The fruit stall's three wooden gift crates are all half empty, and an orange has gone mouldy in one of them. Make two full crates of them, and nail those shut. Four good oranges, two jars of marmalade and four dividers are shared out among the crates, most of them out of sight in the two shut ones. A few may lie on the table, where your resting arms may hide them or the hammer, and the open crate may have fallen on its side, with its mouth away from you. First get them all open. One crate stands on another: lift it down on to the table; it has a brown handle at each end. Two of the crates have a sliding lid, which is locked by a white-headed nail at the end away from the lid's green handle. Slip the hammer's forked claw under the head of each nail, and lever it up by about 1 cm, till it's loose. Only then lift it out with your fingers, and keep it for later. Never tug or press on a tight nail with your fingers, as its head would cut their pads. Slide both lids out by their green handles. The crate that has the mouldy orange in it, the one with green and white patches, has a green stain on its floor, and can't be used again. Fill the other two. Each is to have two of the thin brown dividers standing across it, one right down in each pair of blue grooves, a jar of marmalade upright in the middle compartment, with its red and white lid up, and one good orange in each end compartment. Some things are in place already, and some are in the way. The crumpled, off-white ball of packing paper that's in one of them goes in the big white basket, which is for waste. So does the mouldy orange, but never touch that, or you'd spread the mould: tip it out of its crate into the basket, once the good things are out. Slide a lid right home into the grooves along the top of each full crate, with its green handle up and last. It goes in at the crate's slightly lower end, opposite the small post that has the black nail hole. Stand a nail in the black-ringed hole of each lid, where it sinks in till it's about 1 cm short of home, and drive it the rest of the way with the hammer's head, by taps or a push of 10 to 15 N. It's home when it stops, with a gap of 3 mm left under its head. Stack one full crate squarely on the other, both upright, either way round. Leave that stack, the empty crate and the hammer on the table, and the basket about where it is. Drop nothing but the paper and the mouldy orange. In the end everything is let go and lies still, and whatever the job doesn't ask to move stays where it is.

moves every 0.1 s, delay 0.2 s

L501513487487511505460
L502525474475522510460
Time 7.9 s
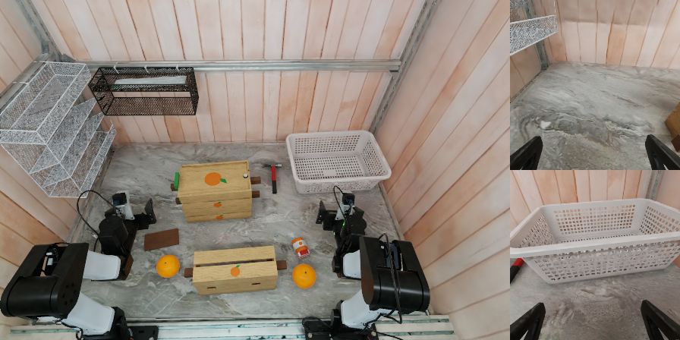C551 R568697375505522597600502495094 L401693375490518598599496511094

L502519464472528514475
L508514460472531514495
L518511457473532513500
L523509453473532512500
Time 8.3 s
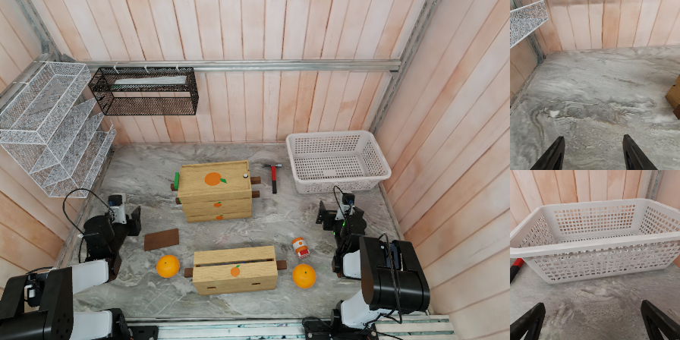C551 R568697375505522597600502495094 L398693367502535594600508495050

L529508449474532512500
L532505447475532511500
L536503445476532511500
L537501444478531510500
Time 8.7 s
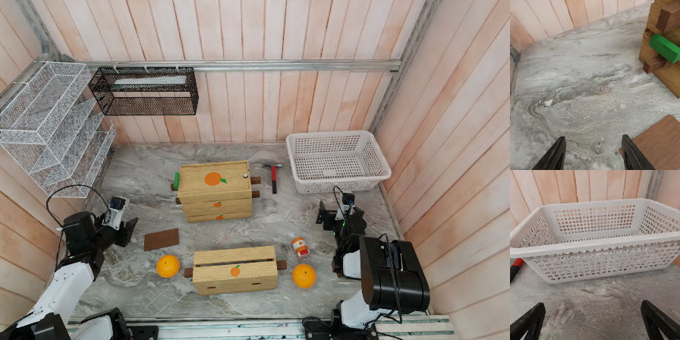C551 R568697375505522597600502495094 L403691356519555581592519466050

L541500444479531510500
L545499445480531509500
L549500448481531509500
L548501450482529510500
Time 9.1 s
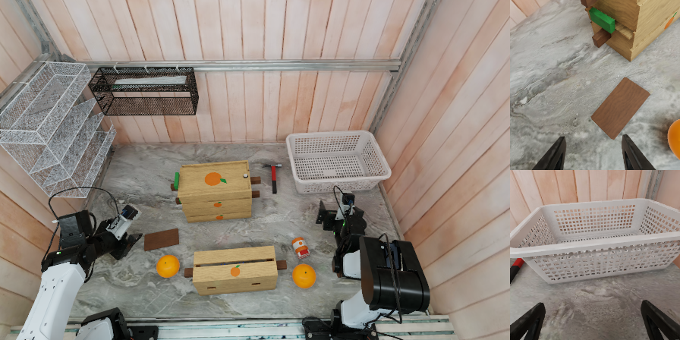C551 R568697375505522597600502495094 L414690343533571562575520437050

L549504453483528510500
L548505457484527510500
L548509461485527509500
L548513465485527509500
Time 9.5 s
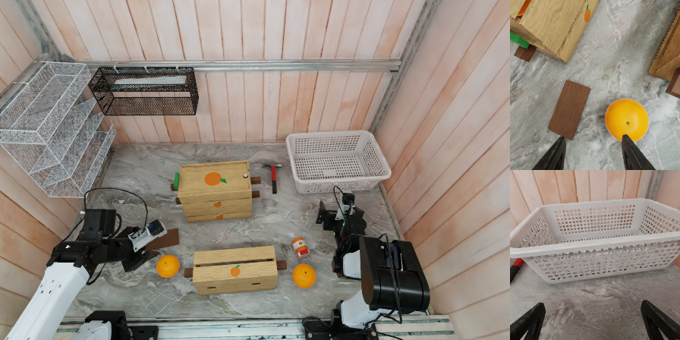C551 R568697375505522597600502495094 L432690329543582537546515412050

L540515473486521508500
L532514480488516507500
L520509488492510505500
L515502494495507502500
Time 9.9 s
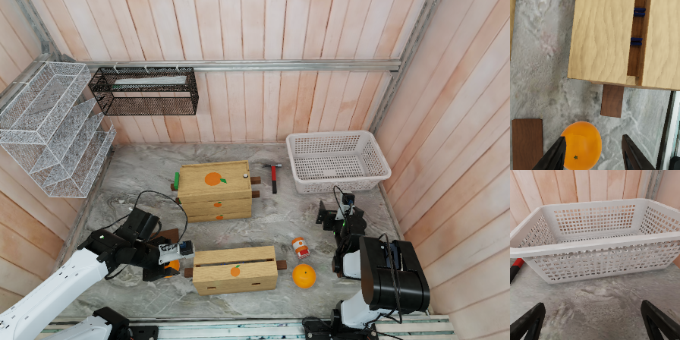C551 R568697375505522597600502495094 L448697319542590509516503401050

L509498497498503501500
L505496499
L503495499
L502495500
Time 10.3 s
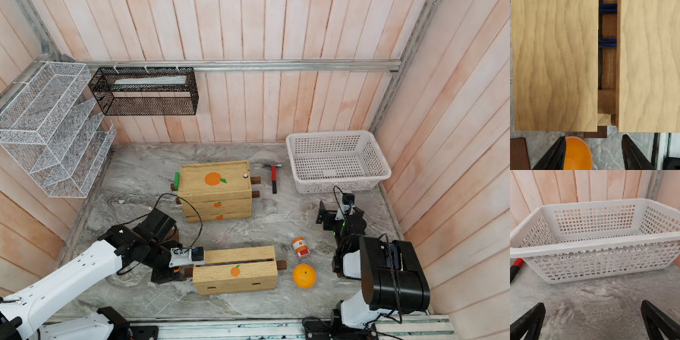C551 R568697375505522597600502495094 L451699317540591504510500400050

L502495500
L501495500
L501496499
L500498497
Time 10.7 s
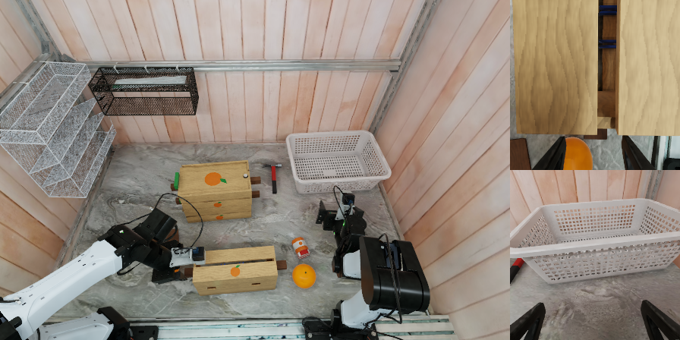C551 R568697375505522597600502495094 L452698318541591505510500401050

L499500497
L499500498
hold
hold
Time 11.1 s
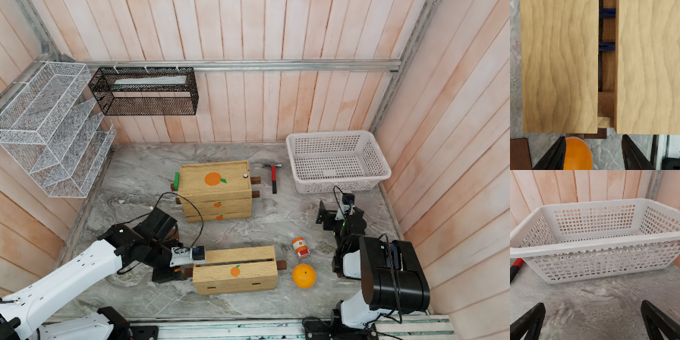C551 R568697375505522597600502495094 L452698317540591504510500401050

hold
L502504501
L504507503500500498500
L505512503
L506515501
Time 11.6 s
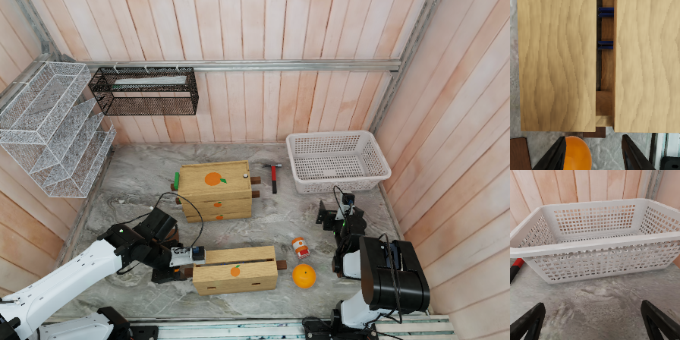C551 R568697375505522597600502495094 L452698317540591504510499401050

L505516498
L505515497
L505514498
L504515498
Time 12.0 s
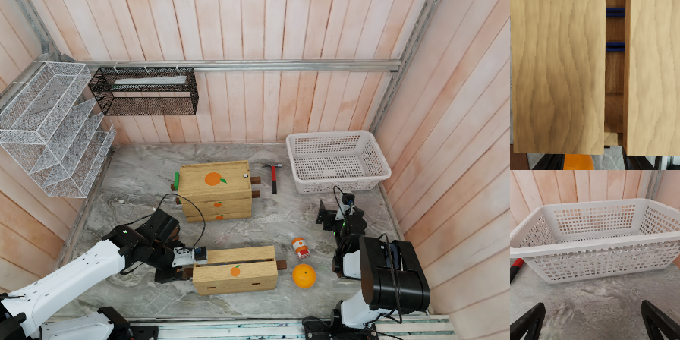C551 R568697375505522597600502495094 L453700318541591504511500401050

L504514498
L503513497498501500500
L502512497
L501511496
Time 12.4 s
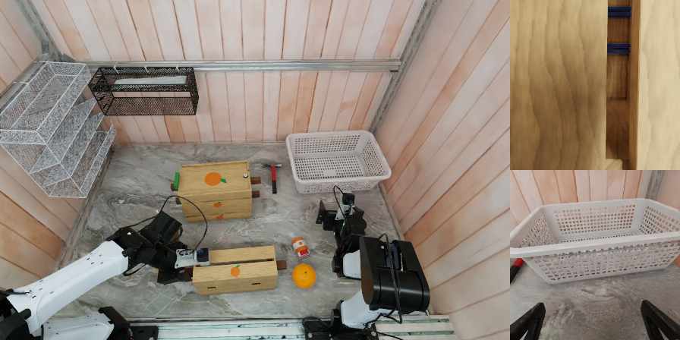C551 R568697375505522597600502495094 L454703318542591504510500401050

L500509496
L500508496
L500507496
L500507496
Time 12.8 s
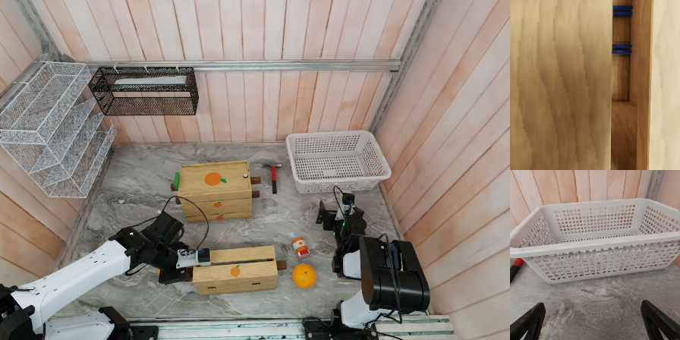C551 R568697375505522597600502495094 L454704318541591504510500401050

L500507496
L500506496
L500504497
L501501499
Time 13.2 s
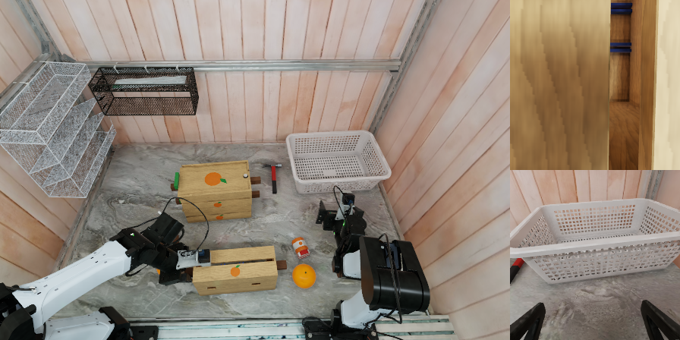C551 R568697375505522597600502495094 L454705318541591503510499401050

hold
hold
L500500500500500500460
L500500500500500500460
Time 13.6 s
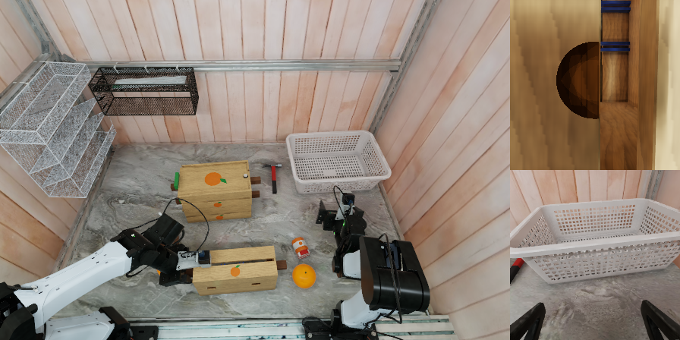C551 R568697375505522597600502495094 L454705317541591503510498400050

L500500500500500500470
L500500500500500500477
L500500500500500500476
L500500500500500500476
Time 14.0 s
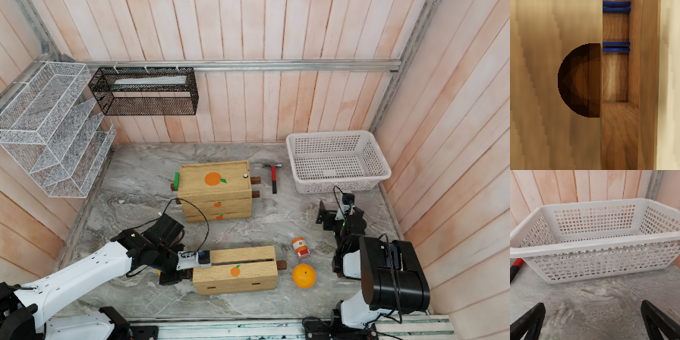C551 R568697375505522597600502495094 L454705317542591503510498401024

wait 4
L498492501502499502490
L497484504503498503490
L497477506510497503490
L498471509517497502490
L499471510523497502490
L501472513526497500490
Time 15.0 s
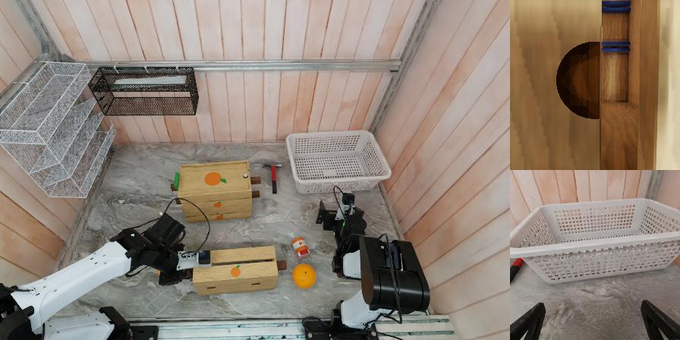C551 R568697375505522597600502495094 L454703317538592507510503401024

L504476515528496498490
L505477517529495497490
L506478519530495496490
L506478521531494496490
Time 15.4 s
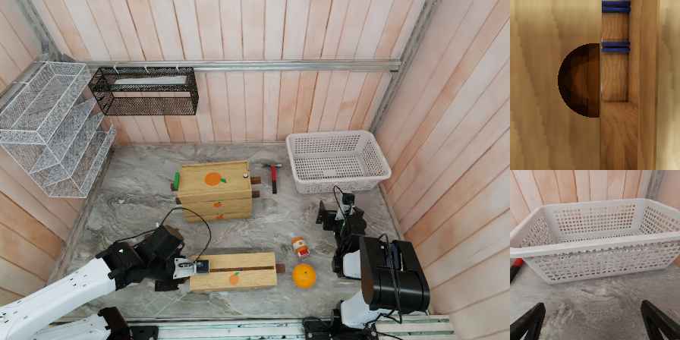C551 R568697375505522597600502495094 L453699315534591525506524403024

L506478522531492496490
L506478523532492495490
L505478523532491494490
L503479523533490494490
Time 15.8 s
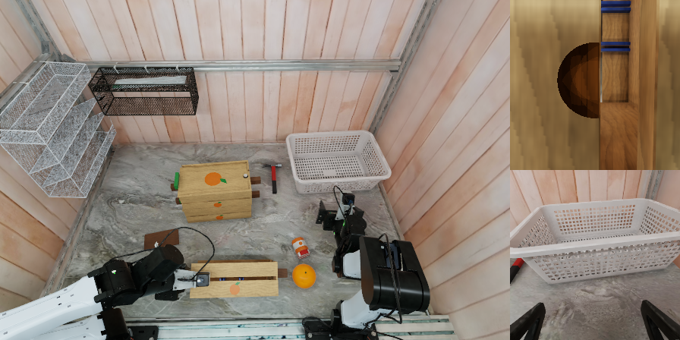C551 R568697375505522597600502495094 L454698314535583543502545411024

L503479523533489494490
L503479523533489493490
L502482521532489493490
L500485518531490493490
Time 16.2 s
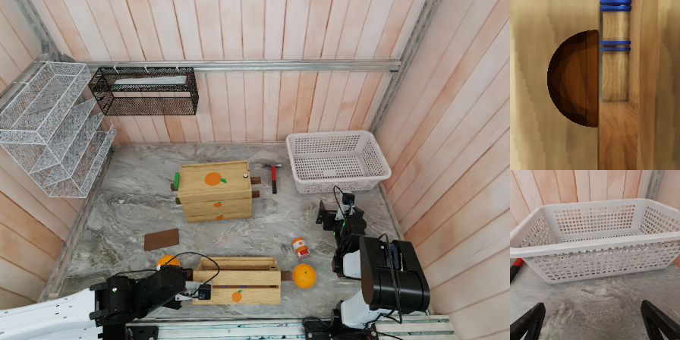C551 R568697375505522597600502495094 L456699315537571561500565424024

L498489516527490494490
L497491515523490495490
L497490515520491495490
L496489514517491496490
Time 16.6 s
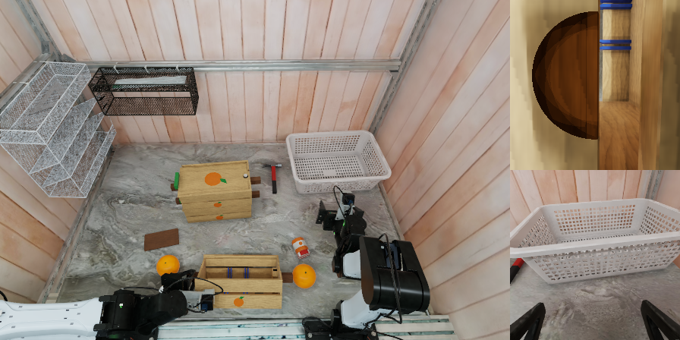C551 R568697375505522597600502495094 L457702315538556573501579439024

L495490513513492496490
L495493511509492496490
L494495510508493496490
L494497509507493496490
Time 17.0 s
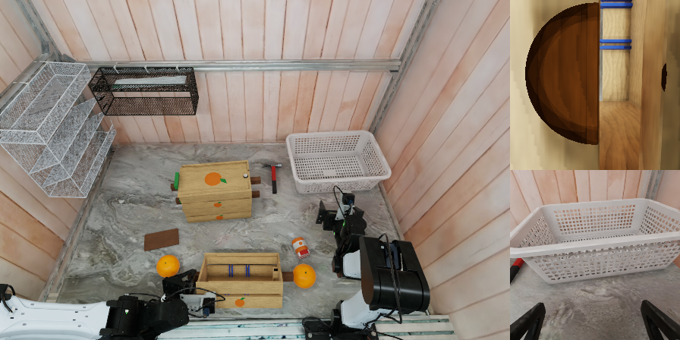C551 R568697375505522597600502495094 L458703316537549579501585447024

L494498508506493497490
L494499507504494498490
L494499507503494498490
L493499506502494497490
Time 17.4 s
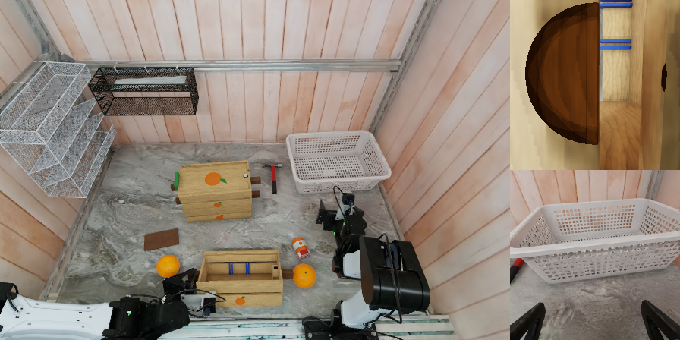C551 R568697375505522597600502495094 L458703317537546581502586450024

L493499506502494497490
L493499506502495497490
L493499506502495497490
L493499506502495497490
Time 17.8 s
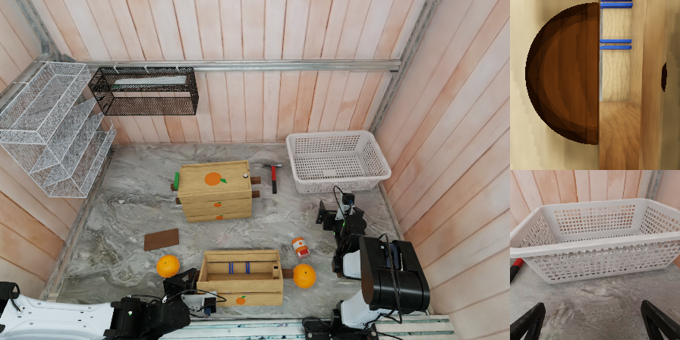C551 R568697375505522597600502495094 L458703317537546581502587450024

L493500505502495499490
L494500505501495499490
L494499504501496499490
L494499504501496499490
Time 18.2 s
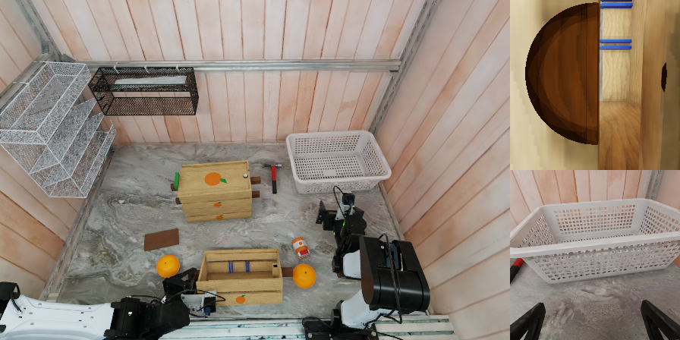C551 R568697375505522597600502495094 L458703317536545582504587451024

L495499503501497500490
L496500502
L497500502
L497500501
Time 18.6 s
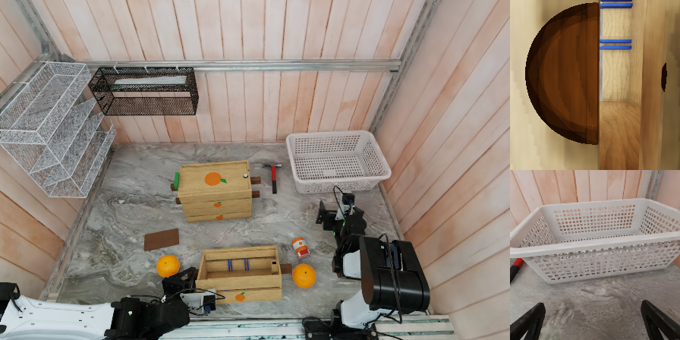C551 R568697375505522597600502495094 L457703318535544583507587451024

L498499501
hold
hold
hold
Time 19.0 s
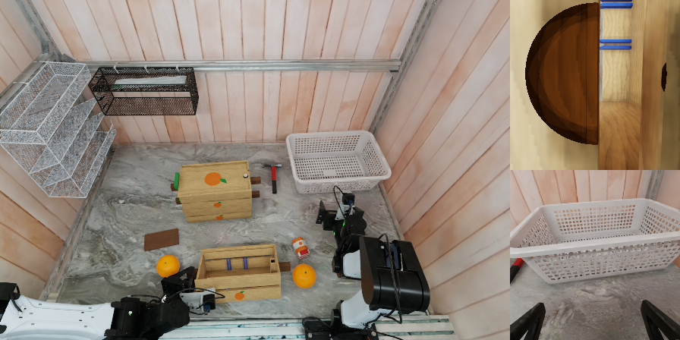C551 R568697375505522597600502495094 L456703318533544583507587451024

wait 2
L501500499500500500509
L500500499
L500500497500499500514
L501501495
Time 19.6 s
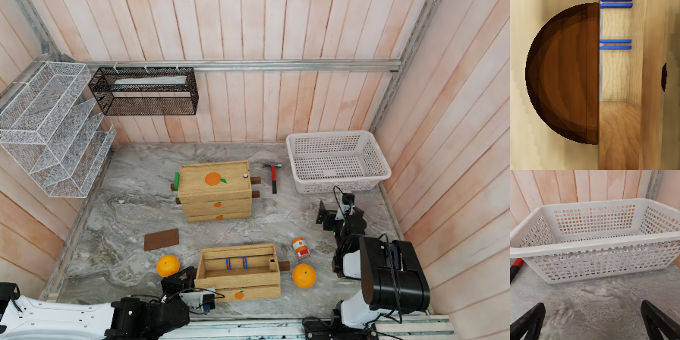C551 R568697375505522597600502495094 L456703319533544584507587452024

L503502492500500498496
L507499490501501496489
L508499489500502495495
L509500489500502495500
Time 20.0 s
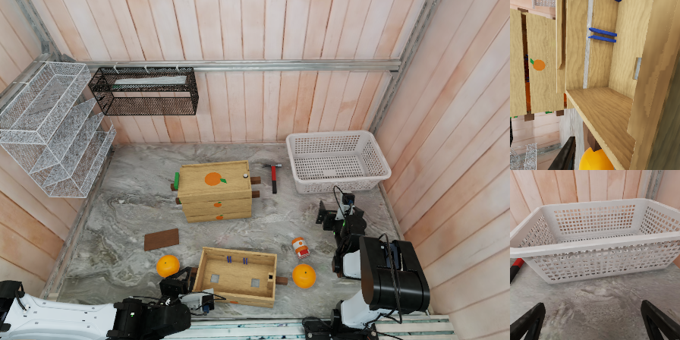C551 R568697375505522597600502495094 L454706317529545584505587452026

L508502489500501496500
L509503489500502497500
L509500491500501496500
L509499492499501496500
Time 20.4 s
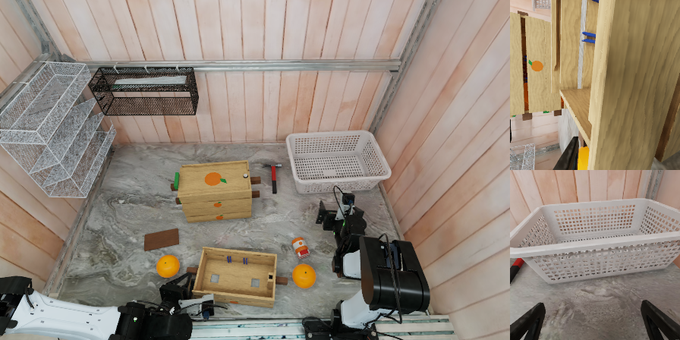C551 R568697375505522597600502495094 L454708314530545584505588452026

L510498492499501495500
L511498492499502495500
L511499492500503496506
L510499492500503497506
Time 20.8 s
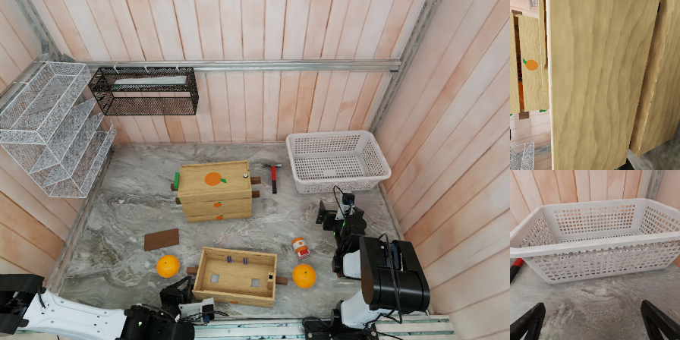C551 R568697375505522597600502495094 L454710313529545584505587452026

L510499493500503497500
L510497495499502497500
L510496496499502497500
L510496496499502497500
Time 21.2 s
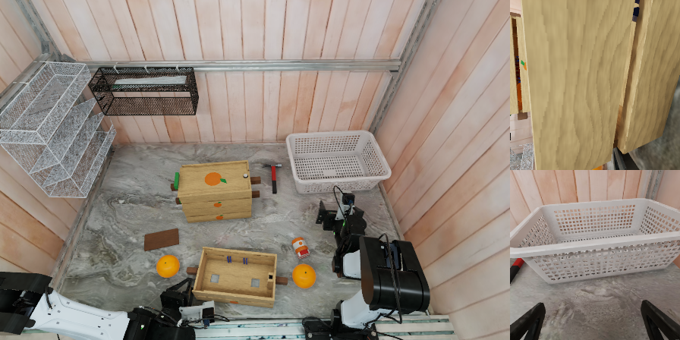C551 R568697375505522597600502495094 L454711312529545584504588452032

L510495496500502497500
L510495496500503497500
L509496496500502497500
L506497497
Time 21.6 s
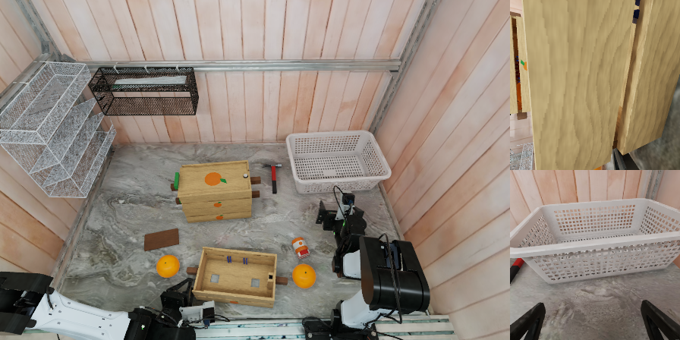C551 R568697375505522597600502495094 L455710312530545584505588452032

L505497498
L504498499
L503498499
L503499499
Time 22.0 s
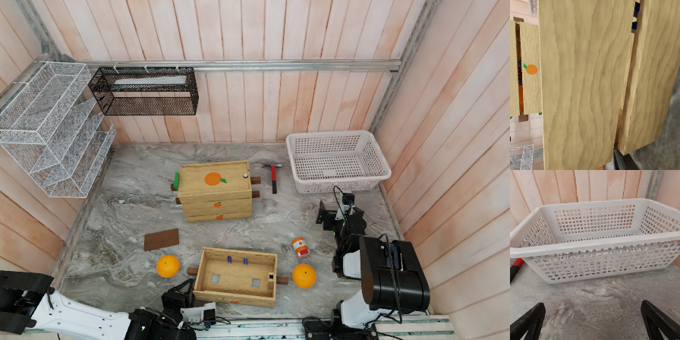C551 R568697375505522597600502495094 L456710311531544584505588452032

L503499499
hold
hold
hold
hold
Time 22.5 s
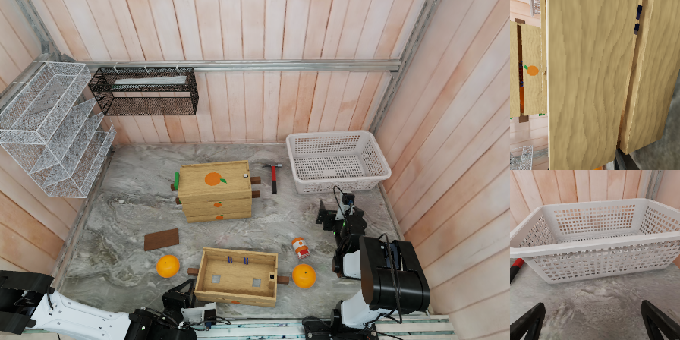C551 R568697375505522597600502495094 L457709311532544584506588452032

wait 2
L492498496499499501508
L485496491499497501508
L483496485499499505500
L480497484499500509500
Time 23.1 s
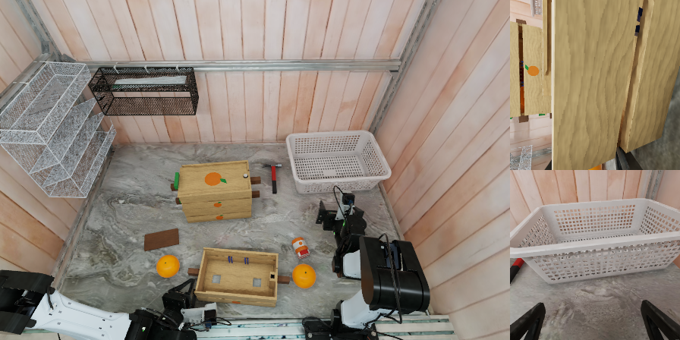C551 R568697375505522597600502495094 L457709309533544583507587451039

L479497487494500513500
L477495490489499515500
L476493493482498518500
L474493494478499522500
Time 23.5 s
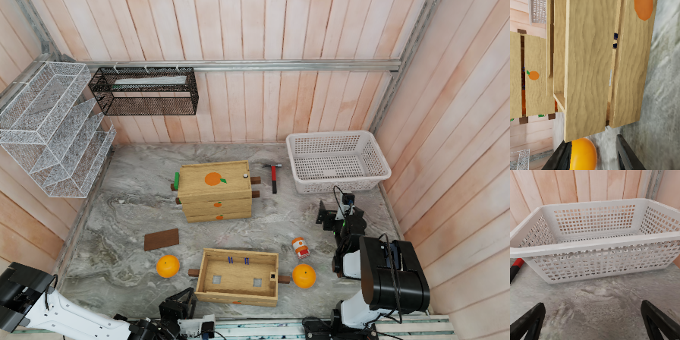C551 R568697375505522597600502495094 L458705302535550579504584445039

L475487497474499527500
L476483498472500531500
L481478501469503530500
L482478501466506528500
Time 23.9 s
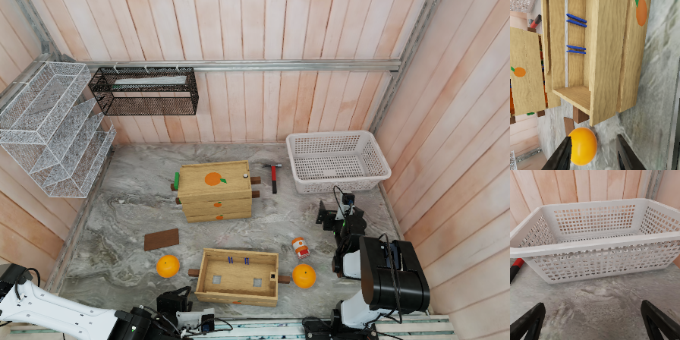C551 R568697375505522597600502495094 L457696302526571566500568427039

L484483505463509522500
L488487505461511516500
L493495509461513505500
L500500511462515496500
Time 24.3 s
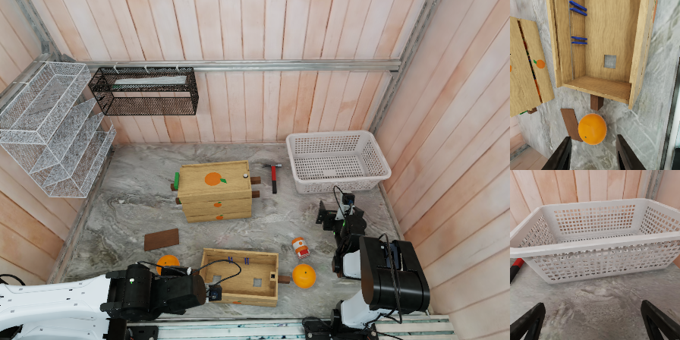C551 R568697375505522597600502495094 L457684310513589543498543410039

L501514512467515487500
L504524511471514480500
L502537502477513478500
L501547494481511478500
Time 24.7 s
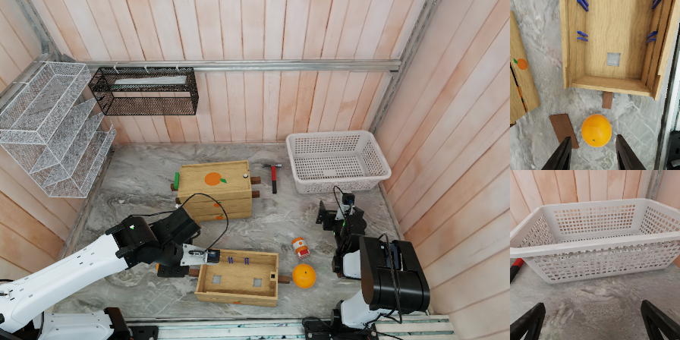C551 R568697375505522597600502495094 L455685321522596516500517401039

L503542486486511482500
L505531487490509484500
L507518489493507487500
L504514489493505490500
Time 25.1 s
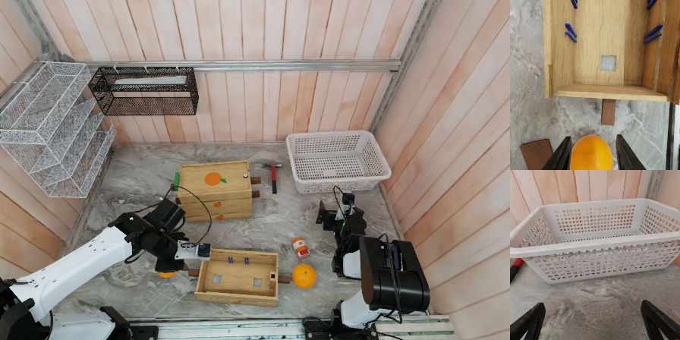C551 R568697375505522597600502495094 L453698322537593502497504400039

L502510487493504494500
L501508486493504496500
L499507485493503497500
L498507485493503498500
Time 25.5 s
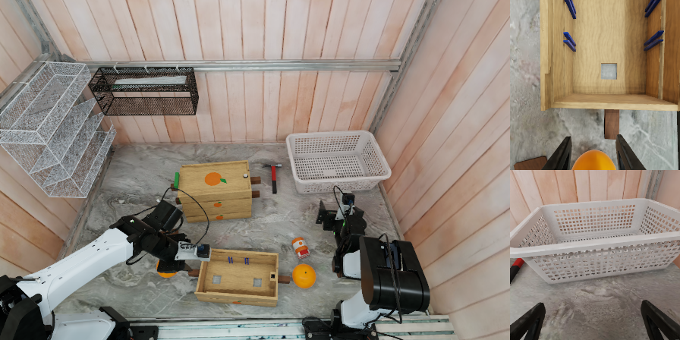C551 R568697375505522597600502495094 L455699323542591502495504400039

L497508484493503498500
L497508484493503498500
L497506486494502499500
L499502491495501499500
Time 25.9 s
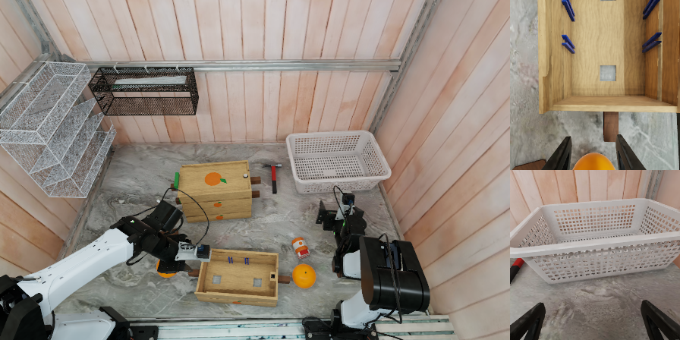C551 R568697375505522597600502495094 L455701321543590499494502400039

L499500494497501499500
L499501496
L499501498
hold
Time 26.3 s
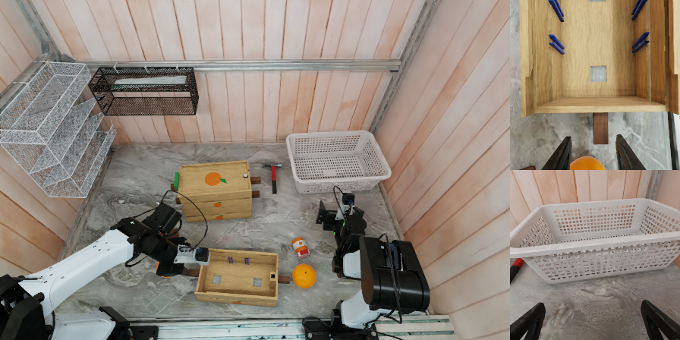C551 R568697375505522597600502495094 L455701320545589496492499400039

hold
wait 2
L501504501501498501500
L503508501501497501500
L504512500502497501500
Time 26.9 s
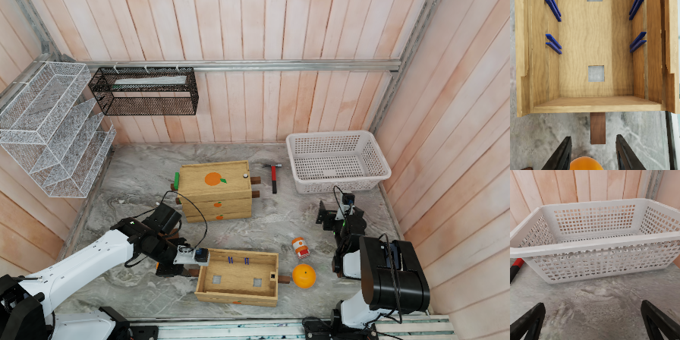C551 R568697375505522597600502495094 L454701319545589495492498400039

L506512502502497501500
L505509503503498501500
L505508506503498500500
L504508506503498500500
